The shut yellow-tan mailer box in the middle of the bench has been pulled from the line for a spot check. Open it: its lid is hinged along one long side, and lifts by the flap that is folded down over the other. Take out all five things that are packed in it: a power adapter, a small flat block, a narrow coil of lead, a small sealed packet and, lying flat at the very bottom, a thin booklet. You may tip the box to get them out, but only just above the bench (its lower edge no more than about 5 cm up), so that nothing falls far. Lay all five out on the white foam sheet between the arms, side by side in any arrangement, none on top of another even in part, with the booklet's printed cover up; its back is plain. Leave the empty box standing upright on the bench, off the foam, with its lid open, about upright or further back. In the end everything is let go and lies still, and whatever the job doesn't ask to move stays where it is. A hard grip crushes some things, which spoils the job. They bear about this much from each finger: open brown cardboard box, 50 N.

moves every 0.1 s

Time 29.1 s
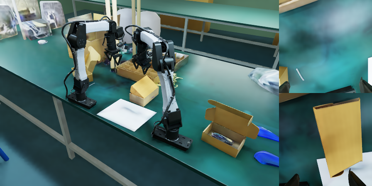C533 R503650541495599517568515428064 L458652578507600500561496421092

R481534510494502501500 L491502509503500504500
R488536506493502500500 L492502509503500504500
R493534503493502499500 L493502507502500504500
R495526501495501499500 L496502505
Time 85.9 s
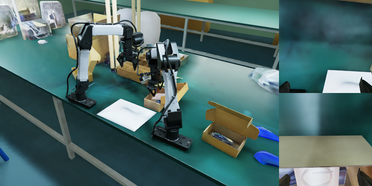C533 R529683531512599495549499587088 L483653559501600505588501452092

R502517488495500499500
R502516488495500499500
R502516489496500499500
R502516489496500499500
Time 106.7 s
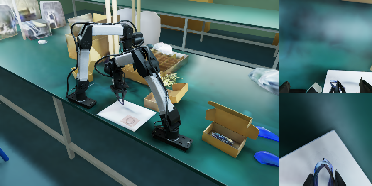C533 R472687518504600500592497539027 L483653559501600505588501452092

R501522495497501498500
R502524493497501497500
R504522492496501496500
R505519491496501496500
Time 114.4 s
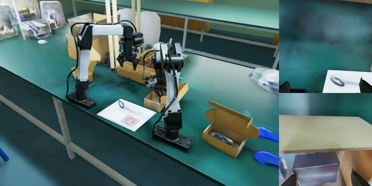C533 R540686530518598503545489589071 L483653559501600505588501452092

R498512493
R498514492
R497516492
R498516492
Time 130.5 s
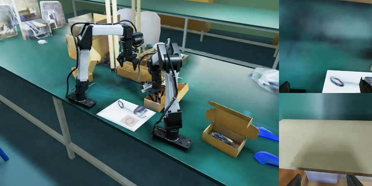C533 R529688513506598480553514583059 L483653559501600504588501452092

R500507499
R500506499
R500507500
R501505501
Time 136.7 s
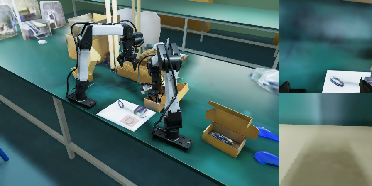C533 R529691513506598480553514583059 L483653559501600504588501452092

R507497512504500496500
R507497512504500496500
R507498511503500496500
R506498508502500496500
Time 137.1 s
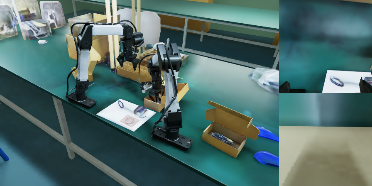C533 R530691516508598482554511584059 L483653559501600504588501452092

R503499503
hold
hold
hold
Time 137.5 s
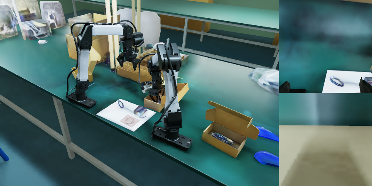C533 R531690517509598483554509584059 L483653559501600504588501452092

hold
R498495497499500501500
R496491494
R494491494498500502500
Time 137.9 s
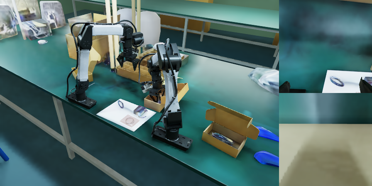C533 R531690516511598483554509584059 L483653559501600504588501452092

R491490491498500504500
R489490492499500505500
R488490491498501505500
R488490492499501505500
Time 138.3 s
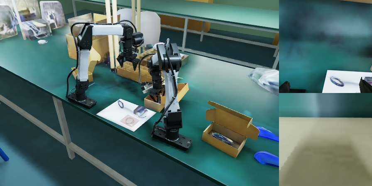C533 R532690515512597480554511584059 L483653559501600504588501452092

R489491494500501505500
R489491496501501505500
R489491496501501505500
R489491496501501505500
R489491496501501505500
R490492496501500505500
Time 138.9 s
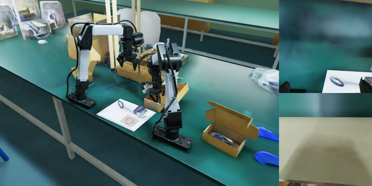C533 R531689514511597480554511583059 L483653559501600504588501452092

R492494497500500504500
R496498496
R498501497
hold
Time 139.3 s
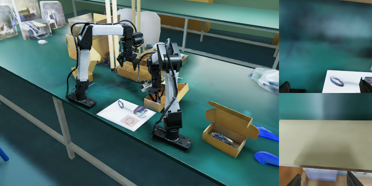C533 R529687514507598480554513583059 L483653559501600504588501452092

hold
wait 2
R500502497
R499504495
R499507495
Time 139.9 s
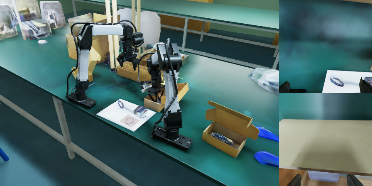C533 R529688513507598479554514583059 L483653559501600504588501452092

R499508497
R500508500
R500509501
R501509502
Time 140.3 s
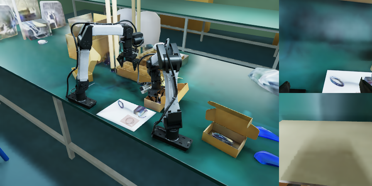C533 R529689512507598479554514583059 L483653559501600504588501452092

R501509501
R502508502502500498500
R503508502503500497500
R503507501504500496500
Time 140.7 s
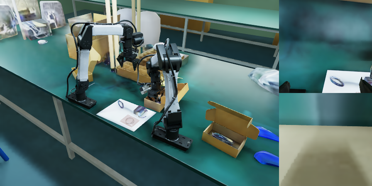C533 R528691512507598481554512584059 L483653559501600504588501452092

R504504502505500495500
R505501502504500496500
R505501502502500496500
R505502502501500497500
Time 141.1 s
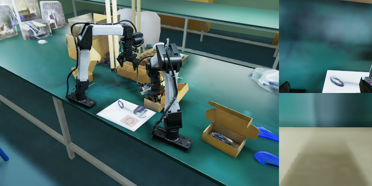C533 R528691513508598484554509584059 L483653559501600504588501452092

R504502502501500497500
R504502502501500497500
R504502501
R503502501
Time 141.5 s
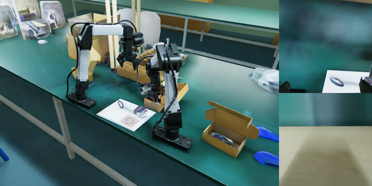C533 R529692513510598485554507584059 L483653559501600504588501452092

R502501500
hold
hold
hold
R500501500500500500495
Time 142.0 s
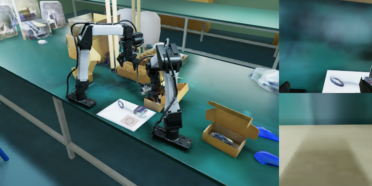C533 R529692513511598485554507584058 L483653559501600504588501452092

R500501500500500500495
R500501500500500500492
R500501500500500500492
R500500499500500500492
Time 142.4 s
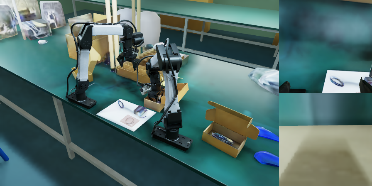C533 R529692513511598485554506584050 L483653559501600504588501452092

R500500499500500500492
R500500500500500500495
R500500499500500500495
R500500499500500500506
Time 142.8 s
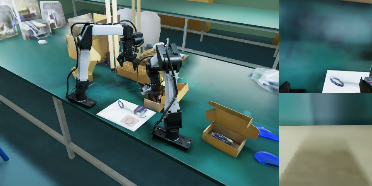C533 R529692513511598485554506584050 L483653559501600504588501452092

hold
hold
hold
R497488503
R495476506
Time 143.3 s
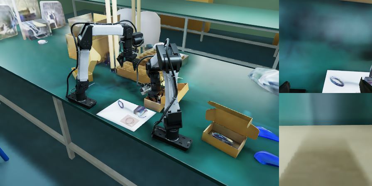C533 R529691512511598484554507584050 L483653559501600504588501452092

R489457511
R483442519504500501500
R473450513506500502500
R465464503507501502500
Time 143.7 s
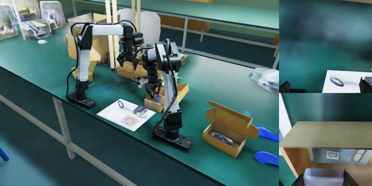C533 R524678513513598483552508585050 L483653559501600504588501452092

R466476494505501502500
R465484490504503502500
R463487488505503503500
R461489486504503503500
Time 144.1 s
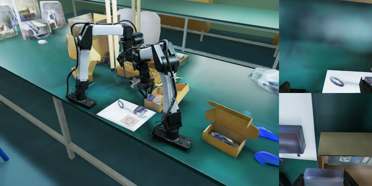C533 R514675510515598486551504586050 L483653559501600504588501452092

R459493489503504503500
R457498493502504503500
R456500498501504503500
R455507506501504503500
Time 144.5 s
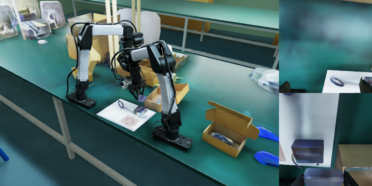C533 R502675505514598490550502587050 L483653559501600504588501452092

R457515510500504503500
R465515509499504502500
R473518508500503503500
R480520507500503503500
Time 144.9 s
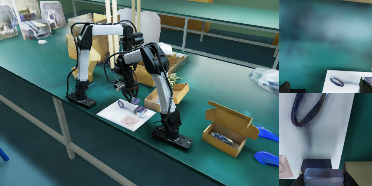C533 R492680507514598490552501586050 L483653559501600504588501452092

R485521505499502503500
R490517501497501501500
R493516498497501501500
R494516497497501501500
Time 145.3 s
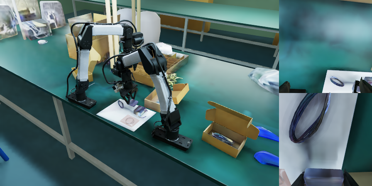C533 R488685509512599492553500585050 L483653559501600504588501452092

R495517497497501500500
R496517496496500500500
R496516497496500500500
R496515497496500500500
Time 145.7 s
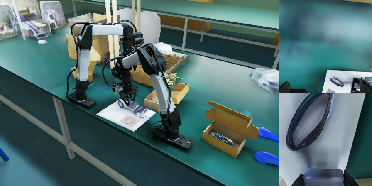C533 R488688509513599492553500585050 L483653559501600504588501452092

R495515497497500501500
R496514496497500501500
R497511496496500500500
R497508496496500500500
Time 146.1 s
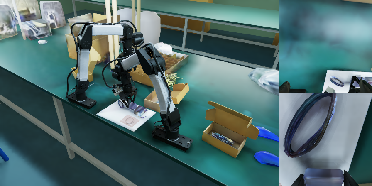C533 R488690508513599492553500585050 L483653559501600504588501452092

R497507497497500500500
R496506497497500501500
R497506498497501501500
R497505498
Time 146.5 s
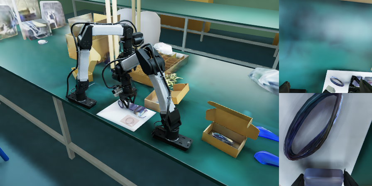C533 R487692508513599490553502585050 L483653559501600504588501452092

R497502500
R497500501
R498500501
R498500501
R498500501
R498500501
R498500501
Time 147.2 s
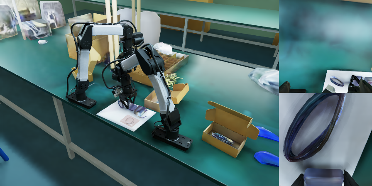C533 R487692508513599490553502585050 L483653559501600504588501452092

R498500501
R498500501
R498500501
R498499500
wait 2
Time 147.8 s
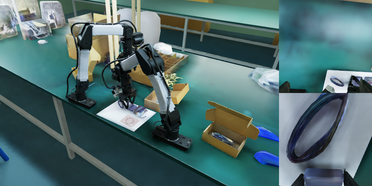C533 R487692507512599489553503585050 L483653559501600504588501452092

hold
hold
hold
R501499501501499499540 L499500500500500500460
R501499501501499499540 L500500499500500500460
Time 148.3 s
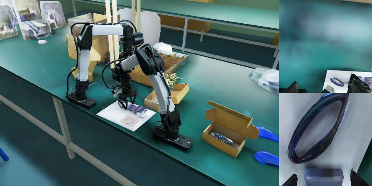C533 R486692507511599489554504584079 L483653559501600504588501452061

R502499501501499499523 L499500499500500500476
R502499502 L499500500500500500493
R502499502
R502499501
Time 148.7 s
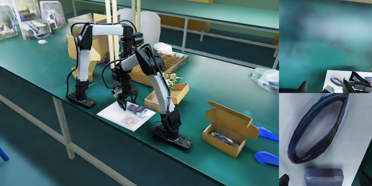C533 R486692507511599489554504584091 L483654559501600504588501452046

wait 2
R501493501
R501486501
R502471500504503501500
R504460497507506503500
R504453496509508504500
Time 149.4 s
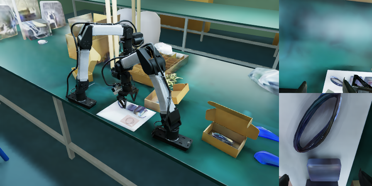C533 R486686508509599491555502583091 L483654559501600504588501452046

R507456492513513506500
R512467485514516506500
R516478480514519505500
R517484480514520506500
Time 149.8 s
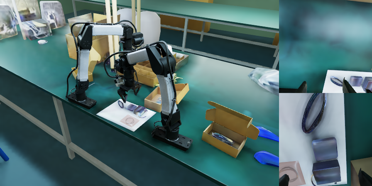C533 R488675504500600505567496575091 L483654559501600504588501452046

R518488480515521506500
R519490479515522506500
R517492482513521505500 L513503493499501499500
R517494485512520504500 L526506485497502499500
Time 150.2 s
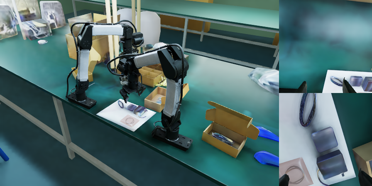C533 R492672499495598521579491560091 L484654558501600504588501452046

R516496487511518504500 L535509481496502499500
R516496487511517504500 L544512478495502499500
R516495488511517504500 L545513477494501498500
R516495488511516504500 L545512477494500498500
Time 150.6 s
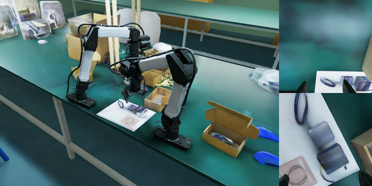C533 R495670494493594532587490547091 L495657553502600501586499448046

R517496489511517504500 L545512476494500498500
R517496489512517504500 L546513475493500498500
R517496490512517504500 L544514475493500498500
R517496491513517505500 L543516475493500499500
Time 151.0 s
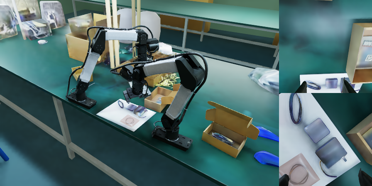C533 R498668490493590543593490535091 L508660547505600497585494447046

R517496492513518505500 L542517474493500500500
R517496492513518505500 L541518474494500500500
R517497493512517504500 L534524477495500502500
R518497494511516504500 L526527481495499503500
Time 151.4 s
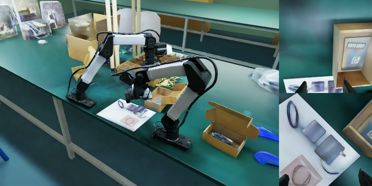C533 R499666487493584554597493522091 L519664541504600492584492446046

R518498495509514503500 L520528485496499504500
R517499496508513502500 L516525487497499504500
R516500497507511501500 L514521487497500504500
R514501498507509500500 L513518488498500503500
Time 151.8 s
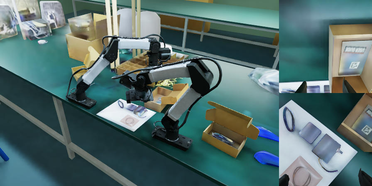C533 R501665485496580559599496513091 L523670539500600491584495447046

R515500497507509501500 L511514490
R516500495508510501500 L508511492
R516499495509511502500 L506508493
R516498496509511502500 L506508493
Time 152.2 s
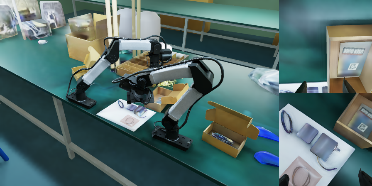C533 R502665483498578563600497507091 L524671538500600491584495447046

R516498496509512503500 L505509493
R514498498508509502500 L504508494
R512499501507507502500 L502505496
R511500502505505500500 L502501498
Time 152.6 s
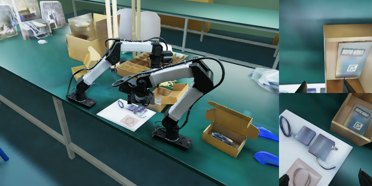C533 R504664482500574567600500500091 L525673537499599489585496447046

R511501502504504499500
R510502501503503498500
R510502501503502498500
R507501501
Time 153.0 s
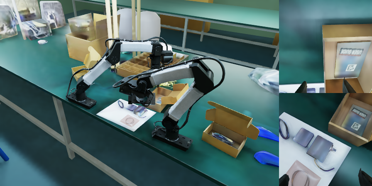C533 R505664482501573568600500498091 L525673537499599489585495447046

R505500501
R503500501
hold
hold
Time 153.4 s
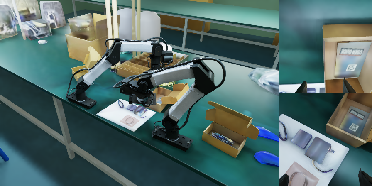C533 R506664483502572570600500497091 L525673536499599489585495447046

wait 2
L497508496499499503500
L496513492498499505500
L495516490498498506500
L497516493498499505500
L498513497499499503500
